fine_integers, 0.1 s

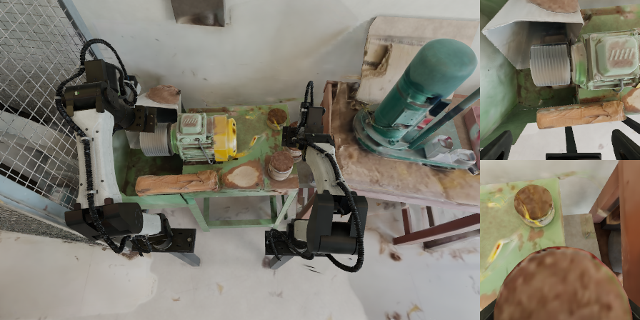R 348 -234 140, 63 -1 -78, -3 -100 0, 84. L 274 268 295, 42 0 -91, -2 -100 -1, 94. Camera -161 -45 896, 47 2 -88, 3 -100 -1
34760,-23431,14037,29549,-424,10498,8397,27360,26772,29529,-30671,253,-6717,9400

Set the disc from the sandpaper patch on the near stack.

34532,-23453,13177,29528,-462,10504,4274,27350,26767,29539,-30673,253,-6720,9400
